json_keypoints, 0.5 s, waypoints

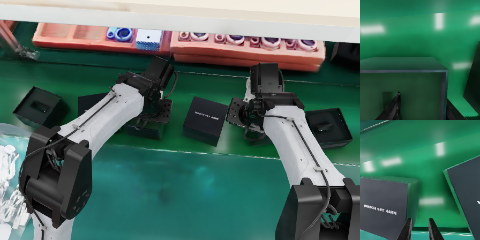R 453 -169 90, 37 18 -91, -15 -96 -25, 24. L 465 64 43, 27 -2 -96, -9 -100 0, 52. Camera 85 -41 769, 45 4 -89, 9 -100 0
{"right": {"points": [409.0, -190.5, 199.0, 456.5, -147.7, 95.1, 449.8, -189.6, 84.1]}, "left": {"points": [433.0, 66.7, 158.6, 462.0, 28.1, 43.1, 468.4, 99.4, 43.0]}}

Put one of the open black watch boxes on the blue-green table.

{"right": {"points": [408.7, -190.6, 198.9, 456.4, -148.2, 94.9, 449.8, -189.4, 84.1]}, "left": {"points": [432.0, 66.1, 157.2, 461.5, 36.2, 41.6, 466.4, 90.5, 41.6]}}
